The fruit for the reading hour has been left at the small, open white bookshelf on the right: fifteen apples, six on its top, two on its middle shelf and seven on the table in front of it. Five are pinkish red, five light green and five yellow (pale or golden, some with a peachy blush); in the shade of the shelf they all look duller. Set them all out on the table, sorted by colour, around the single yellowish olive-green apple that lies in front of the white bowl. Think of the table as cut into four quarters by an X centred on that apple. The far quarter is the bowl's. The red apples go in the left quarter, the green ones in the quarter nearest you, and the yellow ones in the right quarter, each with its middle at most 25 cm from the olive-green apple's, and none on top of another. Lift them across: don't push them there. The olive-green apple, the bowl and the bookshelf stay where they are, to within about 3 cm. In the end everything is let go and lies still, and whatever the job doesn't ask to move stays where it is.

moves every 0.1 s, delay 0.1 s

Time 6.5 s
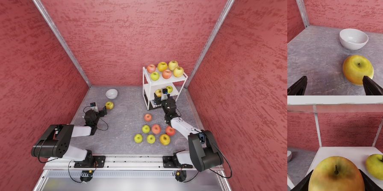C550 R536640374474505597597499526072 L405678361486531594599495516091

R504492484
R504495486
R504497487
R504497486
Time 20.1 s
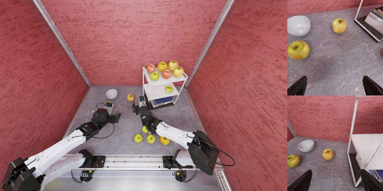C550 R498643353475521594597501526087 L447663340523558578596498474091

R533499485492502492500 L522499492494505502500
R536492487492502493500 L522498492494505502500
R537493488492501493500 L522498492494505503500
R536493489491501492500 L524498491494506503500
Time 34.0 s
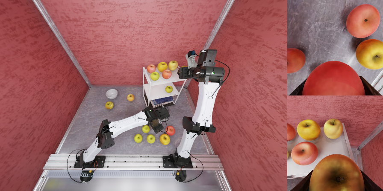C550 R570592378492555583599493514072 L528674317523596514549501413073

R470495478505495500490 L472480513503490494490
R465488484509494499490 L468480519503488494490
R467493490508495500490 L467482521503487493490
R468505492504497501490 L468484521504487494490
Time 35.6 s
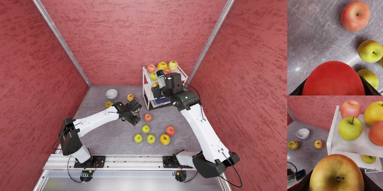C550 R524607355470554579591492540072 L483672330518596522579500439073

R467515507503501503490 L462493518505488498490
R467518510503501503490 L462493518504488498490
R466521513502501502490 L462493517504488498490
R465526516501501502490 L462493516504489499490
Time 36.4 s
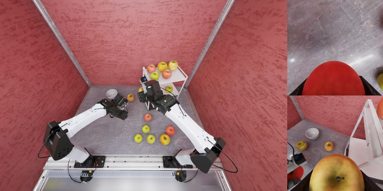C550 R502619357463552577588493547072 L459671339512595527592500460073

R466528520 L462495513504491499490
R466529521501501502490 L463495512504491499490
R466530521501501501490 L463495512504491499490
R468530522501501501490 L463494512504492499490
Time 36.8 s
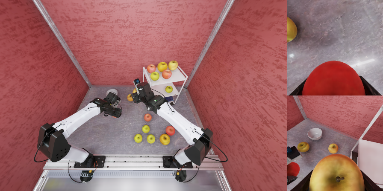C550 R492627361461552576587494549072 L446671343508595529596501471073

R468530522501500501490 L463494513504492499490
R468527522 L463495513504492499490
R467524522502500503490 L463496512503492499490
R465520522503500504490 L463496511503492499490
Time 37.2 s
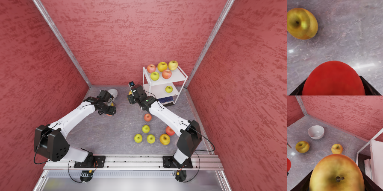C550 R483638366460554574586493551072 L434671346505595530598501482073

R465518522503500504490 L464495511503492500490
R465519522503500504490 L464495512504492500490
R466520521503500504490 L464496513504492500490
R467523521502500503490 L464497515503492500490
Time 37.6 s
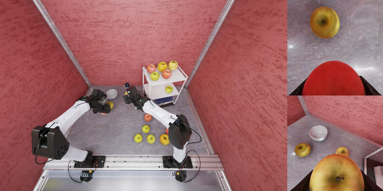C550 R473646372458553573585493553072 L422671349502595531600501492073

R467524520502500503490 L464498517503492500490
R467525520502500503490 L465500519503492500490
R467526519502499503490 L465501519503492500490
R468527519502499503490 L465503519504492500490
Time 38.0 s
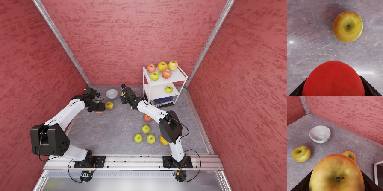C550 R464654377457553573584494554072 L410671352498595531600501503073

R469529518501499503490 L465504520504492500490
R470530517501499503490 L466508520504492500490
R470531516501499503490 L467511521504493500490
R471534514501499502490 L471516521504494500490
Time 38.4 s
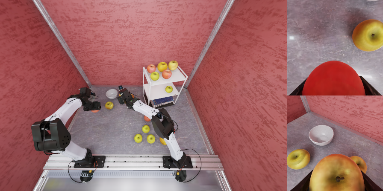C550 R456663383455552573583494555072 L398675355495595530599501513073

R473536514501498502490 L473519521504494500490
R476540512 L479523520505496501490
R479543511 L484526518505497501490
R483545508 L490529515504498501490
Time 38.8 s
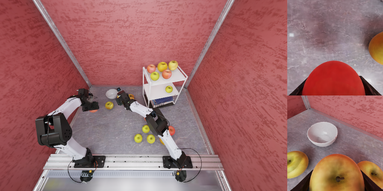C550 R450674387454553572582494557072 L391682359494595530598501519073

R486545506 L493532511503499500490
R488540505 L494529509
R490537504502500503490 L494525508503499501490
R492532503 L495519508504499501490
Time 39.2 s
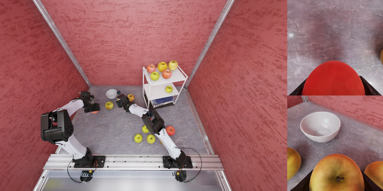C550 R447686389454553572582494557072 L390691361493595530598501520073

R493529501 L495516507503499501490
R495523500500500501521 L496511505503499501519
R496519499500500501521 L496507504502499500519
R497517498499500500519 L496505502502499500517
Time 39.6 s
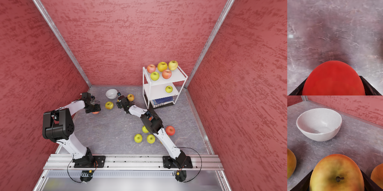C550 R446690390453550573582495557082 L389694363493594532598501520082

R498519497 L497505500
R499522496497500498500 L497506499
R499522495497500498500 L498506498
R502517492497500498500 L499500495
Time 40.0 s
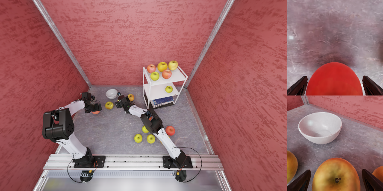C550 R445689391452548573582495557091 L389694364493594534598501520090

R505510489497500498500 L499493493
R511498481497500497500 L501479488
R515481475497500498500 L503464484
R516460473 L504450483
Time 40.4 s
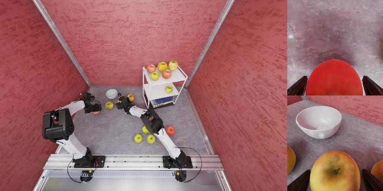C550 R448691388453551572582495557091 L390693362493595532598501520090

R515450473 L504444483
R514462477 L504456483
R513482480497500498500 L504470482
R510506485495501496500 L503487485496499499500
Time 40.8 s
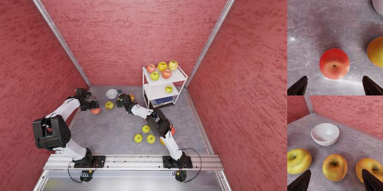C550 R451671382450545574582496558091 L390676360492593536598501520090

R508521488494501494500 L502495489497499499500
R505524490494501495500 L501496493
R504521491495501496500 L501496496
R504519492496501496500 L500495497
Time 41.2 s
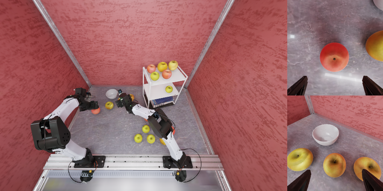C550 R453670381451546573582496558091 L391675357493594532598501520090

R504518493496501496500 L500495498
R504517493496501497500 L500495498
R504517493496501497500 L500495498
R504517493496501497500 L500495498
R503516493496501497500 L500495498
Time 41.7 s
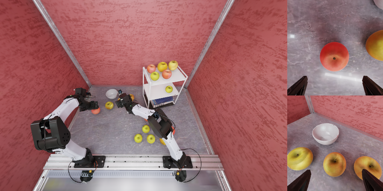C550 R453670381451547573582496558091 L391675357493594532598501520090

R503516493496501497500 L500497499
R503513495497501497500
R503511496497501498500
R503511496497501498500
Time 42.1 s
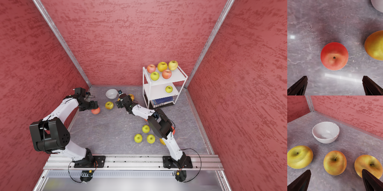C550 R453672380451548573581495558091 L391674357493594534598501520090

R503511496497501498500
R503511496497501498500
R503511496497501498500
R503510496498501498500
R502507497
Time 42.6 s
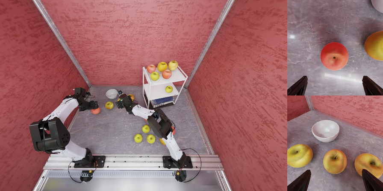C550 R453673380452550572582496558091 L391674357493594534598500520090

R501504499
hold
hold
hold
R507499495499502499500 L507501496499503500487
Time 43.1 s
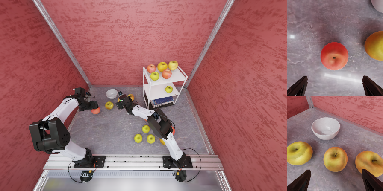C550 R453674379452551572581495558091 L391674357493594534598500520090

R513499489497503498500 L515501493500505501487
R522497480495505497500 L526500488500509501492
R527491474495506498500 L534497486501512501500
R530488472495507498500 L536494487502513501500
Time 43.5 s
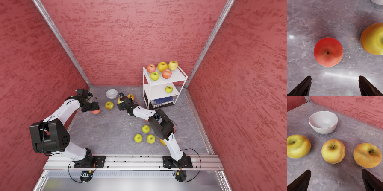C550 R458676375456555571583495556091 L396675354495594532599500515078

R532489471494508498500 L537495486502514501500
R532493472493508497500 L537497486502514501500
R534497471492508497500 L537498485502514500500
R535500470492508496500 L537497486502514500500
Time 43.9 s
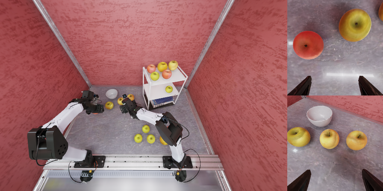C550 R468672365461560570586497550091 L409674349499594534600500502077

R535500470492509496500 L537497486502514500500
R535500470491509496500 L537497486502515500500
R535500470491509496500 L537498485502514500500
R536501469491508496500 L537498485502514500500
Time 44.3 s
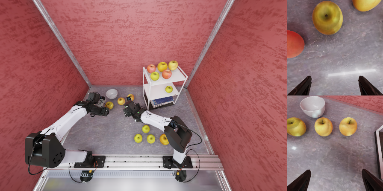C550 R478671355468566568590498544091 L422673344505593535599500487077

R537502468491508496500 L537498486502514500500
R537503468491508496500 L537498486502513500500
R537503468491509496500 L536498486501513500500
R537503468490509496500 L536498486501512500500
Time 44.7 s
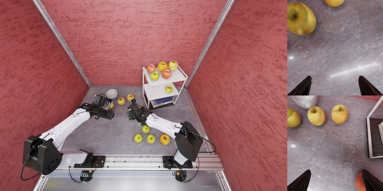C550 R488669346474572564593499538091 L435672339511593535596500470077

R537504467490509495500 L535498486502512500500
R538504467490509495500 L535498485502511500500
R538505466490508495500 L535498485502511500500
R539505466489508495500 L535498486502511500500
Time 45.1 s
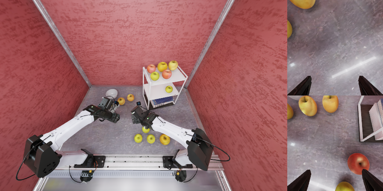C550 R498667336480577560595501531091 L448672334517593533590499456077

R539505466489508495500 L535497488502511500500
R539505466489508495500 L535497490503511500500
R539506464488508495500 L536496491503511500500
R539506463488508495500 L538496493503511500500
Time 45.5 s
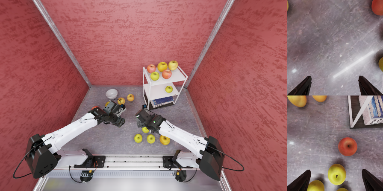C550 R509666327485582556597502523091 L459672327522593530582498443077

R538507463487508495500 L539496494504511500500
R538507462487507495500 L540496494504511499500
R538507461487507495500 L540496494504510499500
R538508461486507496500 L541496495504510499500
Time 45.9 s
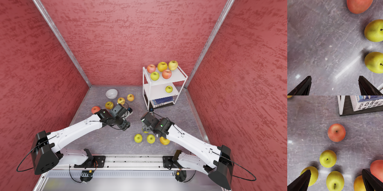C550 R519665317491586550599502515091 L471671322527593527573499432077

R538508461486507496500 L542497496504511499500
R539509461486507496500 L542499496504511499500
R540510461486508496500 L543501496504511498500
R541512461485508496500 L543503496504511498500
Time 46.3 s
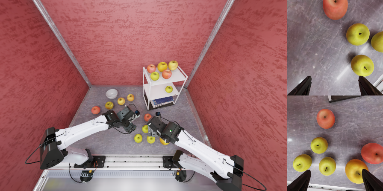C550 R529664307493590543600504509091 L483671318530592524564499423077

R539514464485508496500 L542505497504511498500
R530513472487506495500 L532503500503508498500
R525515476489504495500 L528505502503507498500
R521516480490504496500 L525506504503506498500
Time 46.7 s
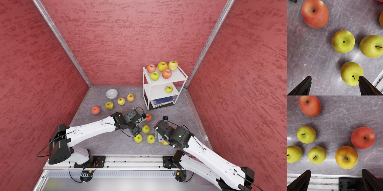C550 R539666299495593536600504501091 L493674315533592521557499418077

R521517481491504497500 L526507503503507498500
R518515484491503497500 L524507503503506498500
R513511487493502497500 L520504504503505498500
R510510490494501497500 L517503505503504498500
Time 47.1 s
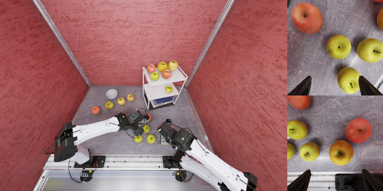C550 R543669295497595533600504497091 L498676314533592520553500415077

R507512492494500497500 L516504505503504498500
R507513494494500497500 L515505505503503498500
R506513495495500498500 L514507505502503498500
R505512496496499498500 L514507505502503498500
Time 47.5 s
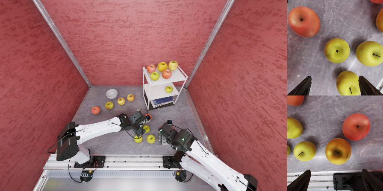C550 R545672294499595530600503495091 L500678315534592521552500415077

R504510496496498498500 L513507505502503499500
R503507497497498498500 L511505504502503499500
R502504497497498499500 L510503503502503499500
R502503497497498499500 L509501503502503499500
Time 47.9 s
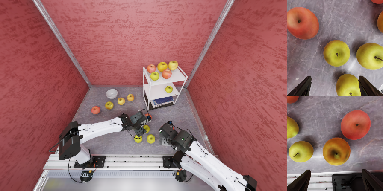C550 R546674294499596529600503494091 L501679315534592521552500415077

R502503497497498498500 L509501503502503499500
R502504497497498498500 L508501503502502499500
R502504496497498498500 L508501503502502499500
R503504496497498498500 L508501503502502499500
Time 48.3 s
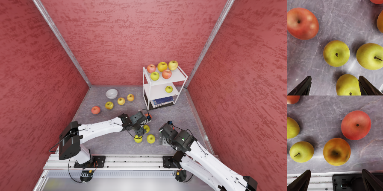C550 R546674294498596529600503494091 L502679315535592521552500414077

R503503496497498498500 L508501503502502499500
R503503496497499498500 L508501503
R502503496496498497500 L507501503
R502503496496498497500 L505500503
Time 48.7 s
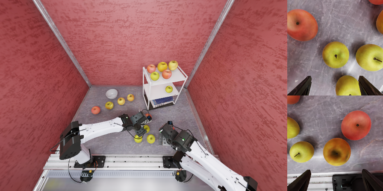C550 R546674294498596530600504494091 L503680315535591521551500414077

R503503497496499497500 L503499502
R503503497496499498500 L502499501
R503503497497499498500
R502503496497498498500
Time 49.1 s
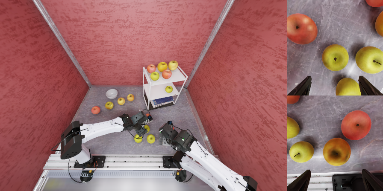C550 R546674294498596529600504494091 L504680316536591521550501413077

R502503496497498498500
R502503496497498498500
R503503497497498498500
R503503497497499498500
R503503496497498497500
R502503496497498498500
R503503496497499498500
R503503496497499498500
R503503496497499497500
R503503496496499497500
R504510498496496497500 L502506501
R505517500495492496500 L504511503
R505528503494489495500 L509521505
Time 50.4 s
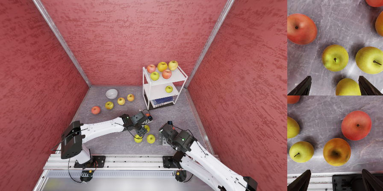C550 R546675294498596529600503495091 L504680316536591521550501413077

R503534506494487495500 L513527507
R500537508496488497500 L514530508
R498537509497490498500 L514530508
R496531510499493500500 L512525507
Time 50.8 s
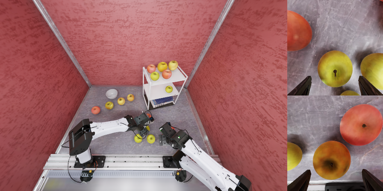C550 R549686295501597525600498502091 L507689318534592520550501413077

R495526510499495501500 L510521506
R496520508499496500500 L507516504
R497516506499496500500 L505514503
R497510504499497501460 L503509502499500499460
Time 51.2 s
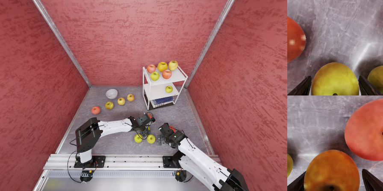C550 R548694298501597525600498505091 L511695320535591521550501413077

R499506501499497500460 L500506501499500499460
R501504499498498500460 L499504501499500500460
R501504498498498499460 L498504501500500500460
R501504498498498499460 L498504501500500500460
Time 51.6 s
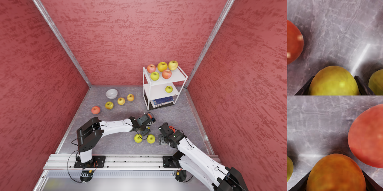C550 R547695299499597526600499506076 L511696320536591521550500413062

R500492497498498499490 L498488501
R500481496 L497472500
R500466494 L495457499
R500453494 L494444499
R501448491 L492435497
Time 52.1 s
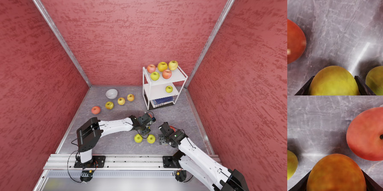C550 R547689299499597526600499507076 L511692320534592520550500413062

R505450487496500498490 L490431497
R507461485494500497490 L490443496
R508471485494500496490 L489456495
R507485487494500496490 L489473496
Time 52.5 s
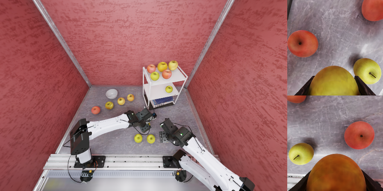C550 R546674298497596528600501507076 L511676320536591521550500413062

R505492490495500497490 L490483497
R504496494497500498490 L493485498
R502495497 L496484499
R501495499 L497483500502500497490
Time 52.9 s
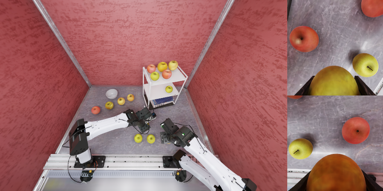C550 R547672296499597525600500507076 L509674318533592519550500413062

R500495499 L498483501502500496490
R500495499 L499482501502500496490
R500495499 L499482501502500496490
R500495499 L499482501502500496490
R500495500 L499482501502500496490
R500496500 L499482501502500496490
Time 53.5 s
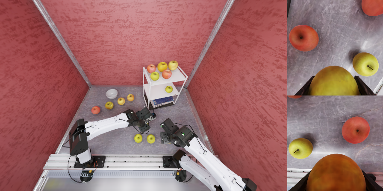C550 R547671296499597525600500507076 L509674318533593519550500413062

R500497500 L499484501502500496490
L500488501502500497490
L501494501
hold
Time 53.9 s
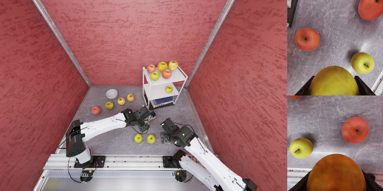C550 R547671296499597525600500507076 L508670318536591521550500413062

hold
hold
hold
hold
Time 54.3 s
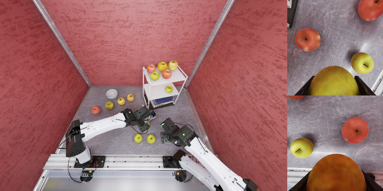C550 R547670296499597525600500507076 L508670318536591521550500413062

hold
L492501501500497500490
L484501501500495500490
R494500506500499500490 L471500501500491500490
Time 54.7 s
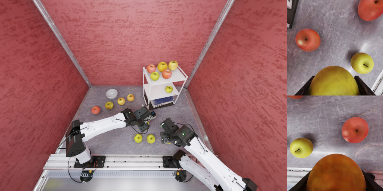C550 R547670296499597524600499507076 L508670318536591521550500413062

R489499512501497500490 L461499503500488499490
R480499521502495500490 L457498505500485499490
R474497529503494501490 L457498507501484499490
R469496534505493502490 L457501506501484499490
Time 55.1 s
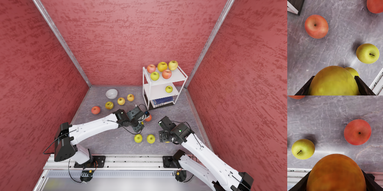C550 R544670298500597522600498509076 L497668318534591523557500418062

R468495537506492502490 L457503505501484499490
R467495537506491502490 L456504505501483500490
R467494537506490502490 L457504506501483500490
R467494537506490502490 L456506506501483500490
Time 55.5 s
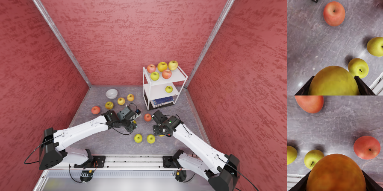C550 R535670309499597523599498516076 L483667318532590529568500427062

R468496536506490502490 L455508505500483500490
R468496535506490502490 L454508505500484501490
R468496535506490502490 L455508504500484501490
R467496535505490502490 L454509503500484501490
